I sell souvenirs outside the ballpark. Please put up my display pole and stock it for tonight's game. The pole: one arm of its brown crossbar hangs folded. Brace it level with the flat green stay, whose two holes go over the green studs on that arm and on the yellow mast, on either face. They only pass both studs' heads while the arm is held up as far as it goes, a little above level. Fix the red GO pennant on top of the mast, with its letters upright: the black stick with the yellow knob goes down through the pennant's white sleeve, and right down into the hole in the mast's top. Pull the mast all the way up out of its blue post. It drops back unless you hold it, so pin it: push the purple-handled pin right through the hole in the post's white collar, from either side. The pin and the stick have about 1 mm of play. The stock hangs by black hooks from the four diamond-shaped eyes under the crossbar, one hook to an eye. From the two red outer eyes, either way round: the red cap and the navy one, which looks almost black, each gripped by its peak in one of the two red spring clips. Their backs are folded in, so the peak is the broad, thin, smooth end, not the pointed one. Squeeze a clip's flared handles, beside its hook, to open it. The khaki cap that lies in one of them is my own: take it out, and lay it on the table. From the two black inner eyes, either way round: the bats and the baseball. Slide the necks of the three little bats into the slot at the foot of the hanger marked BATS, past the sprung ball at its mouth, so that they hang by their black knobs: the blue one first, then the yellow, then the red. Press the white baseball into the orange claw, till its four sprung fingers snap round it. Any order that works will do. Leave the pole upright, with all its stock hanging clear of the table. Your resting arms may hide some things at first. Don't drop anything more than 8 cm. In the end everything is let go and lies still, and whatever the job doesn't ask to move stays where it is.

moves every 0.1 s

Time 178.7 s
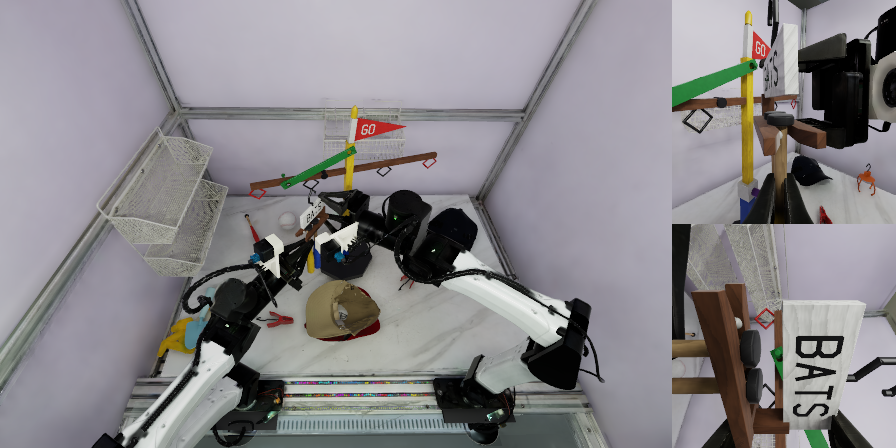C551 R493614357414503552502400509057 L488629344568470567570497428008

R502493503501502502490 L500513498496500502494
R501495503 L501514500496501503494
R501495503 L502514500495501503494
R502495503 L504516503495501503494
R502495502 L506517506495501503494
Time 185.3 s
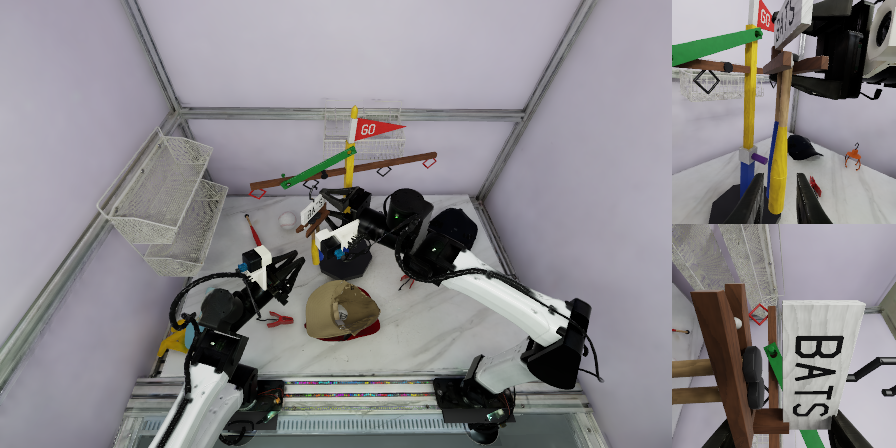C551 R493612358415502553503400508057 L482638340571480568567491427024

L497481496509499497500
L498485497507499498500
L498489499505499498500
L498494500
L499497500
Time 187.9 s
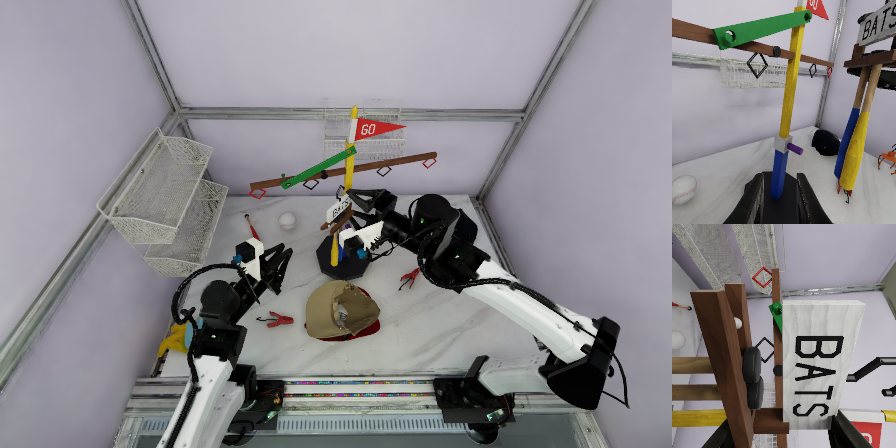C551 R509615361422503563503400508057 L472645350558488580580488441024

R527513509496506497490 L481521520495492505500
R528510508497506498490 L480517520495491505500
R532510510497507499490 L478513522496490506500
R538512512497508499490 L473513526496487507500
R524504508498505500490 L472513529496486507500
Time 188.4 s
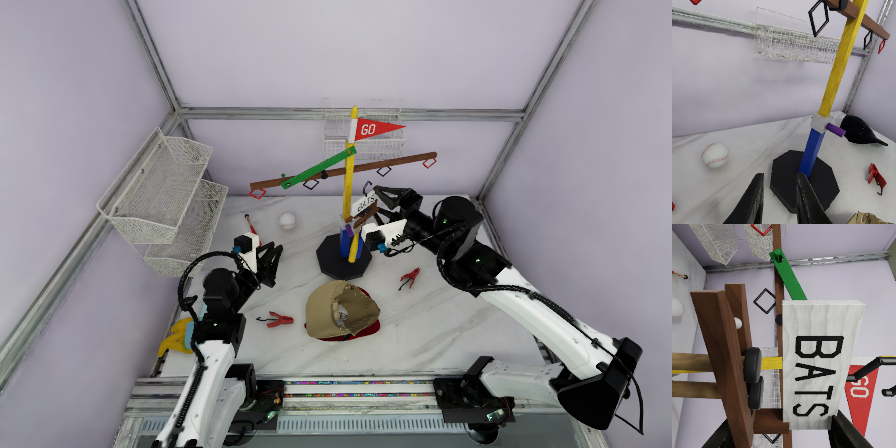C551 R524616366431502572504400507057 L463657360547503588588485454024

R508498503499501501490 L471509530497486507500
R497494501500498501490 L470504531498486507500
R495495501 L478494522502489506500
R495496501 L479494521502490506500
R494496501 L478496522502490506500
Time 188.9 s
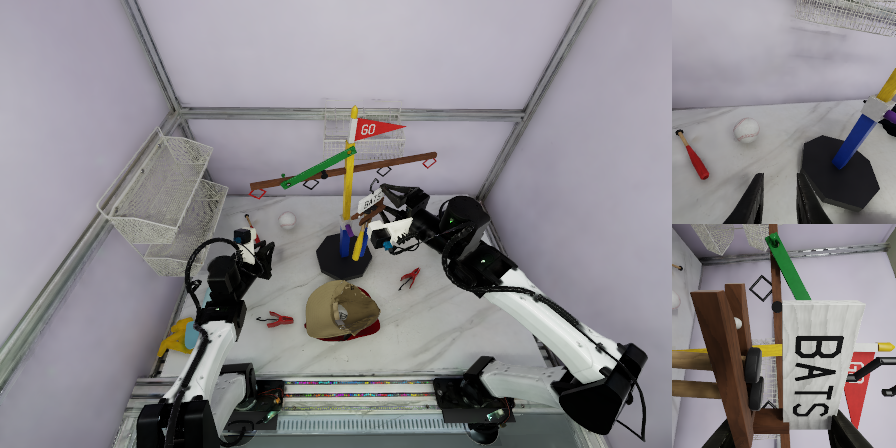C551 R526615366432502573505400507057 L454668370533517593594484470024

R494495501 L474503528499489507500
R494495501 L477500524500490506500
R495495501 L477499524500490506500
R495498501 L476499526500490506500
R496502501 L473504531498488506500
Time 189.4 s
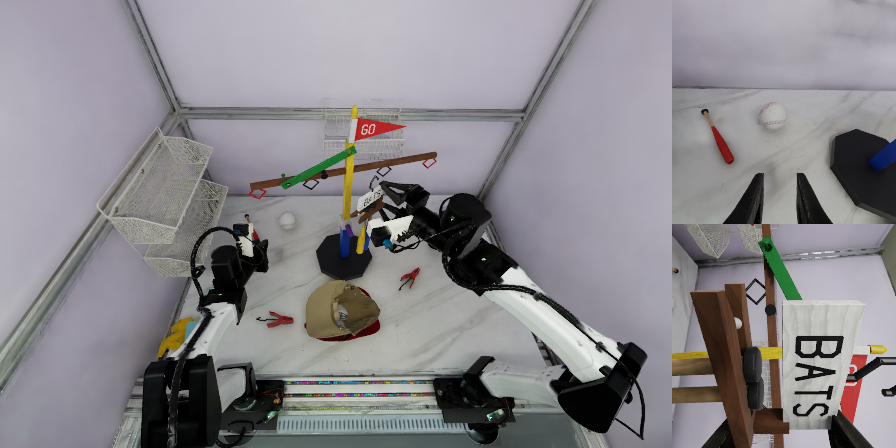C551 R525613366431500572505400506057 L446678378520530593598485484024

R497504501 L477501525500490506500
R499502501 L480503525498491506500
L482506526496491506500
L482512530494491506500
L481517531490489505500
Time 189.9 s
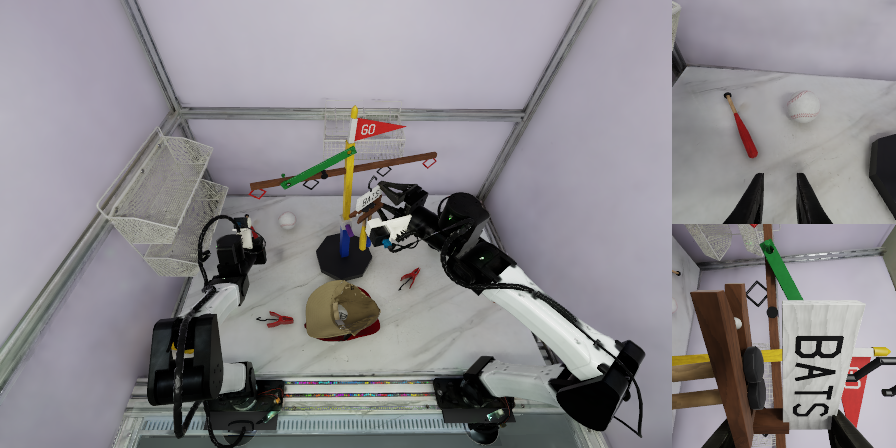C551 R525614367431501572506400507057 L439687387507543590599488498024

L479519531488488505500
L482512528490489504500
L481512529489487504500
L481514530486485504500
L485510524489488503500
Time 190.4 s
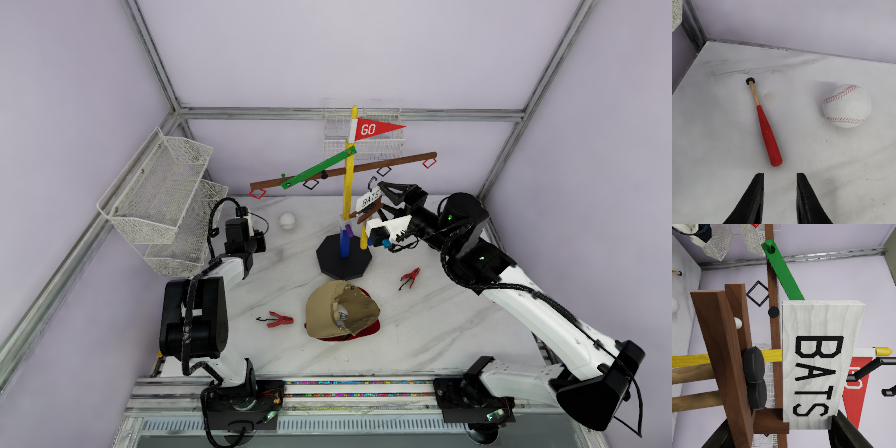C551 R525614367431502572505400507057 L432695399491558581599495514024

L486510523487486504500
L485512523484485505500
L485511531481483505500
L485512530479482506500
L487509528480482506500
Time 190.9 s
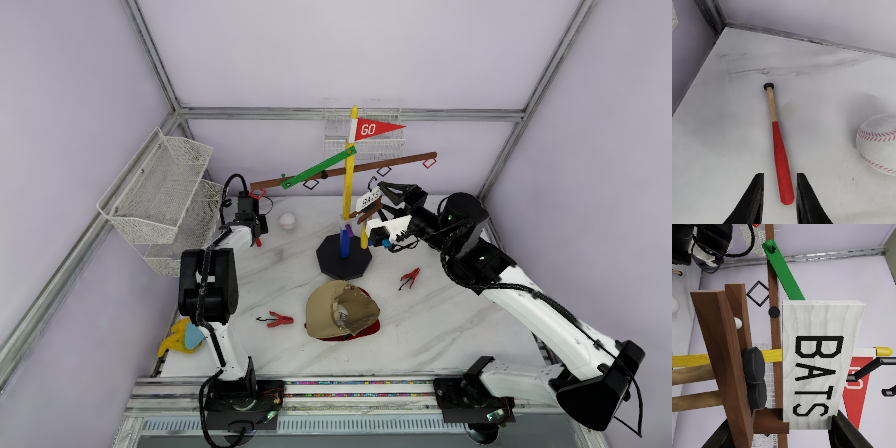C551 R525614367431502572505400507057 L428698414475570566595505531024

L490506526482483505500
L492505522484485505500
L494505511487488504500
L491512501489491502500
L490517496491494501500
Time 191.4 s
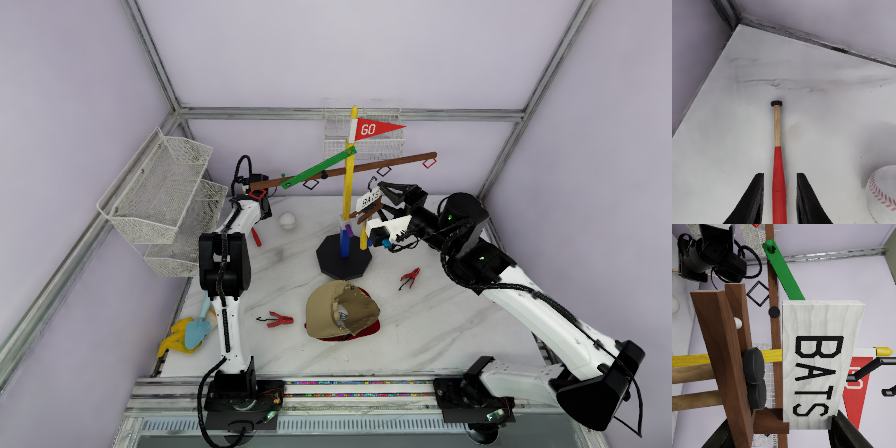C551 R525614367431502572505400507057 L426699424464577552589513543024

L489518500493495501500
L490516504495496501500
L489511505497496501500
L488507504498496500500
L488505504499496500500
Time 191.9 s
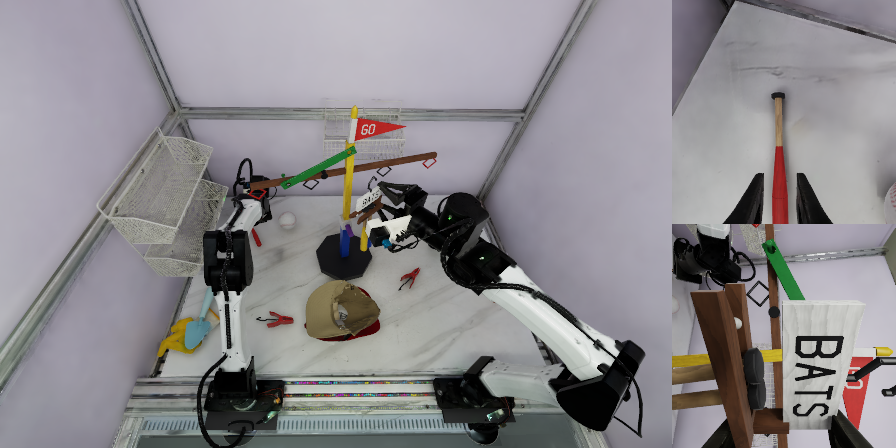C551 R525614367431502572505400507057 L424705424463580546588516544024

L489505505499497500500
L490507505499497501500
L492507505
L493504503
L494501502
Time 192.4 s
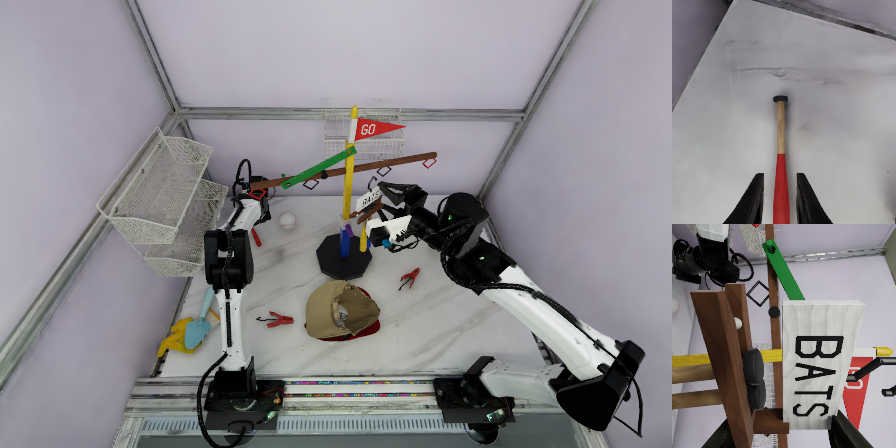C551 R525614367431502572505400507057 L423707425462581545588516545024

L494499502
L494499502
L494499502
L494500501
L496501500
